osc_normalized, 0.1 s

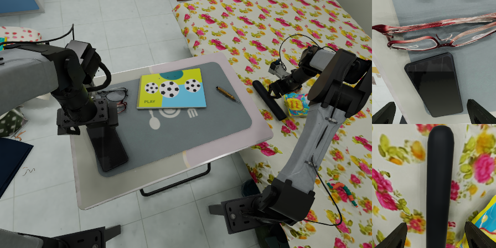R 423 -550 -112, 13 5 -99, 26 -97 -2, 74. L 288 156 60, -6 1 -100, 4 -100 -1, 92. Camera 52 -1 569, 38 -16 -91, -19 -98 10

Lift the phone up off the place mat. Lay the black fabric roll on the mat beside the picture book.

[0.000, 0.000, 0.000, 0.000, 0.000, 0.000, -0.61, -0.014, -0.006, -0.002, 0.004, 0.000, 0.070, -0.99]
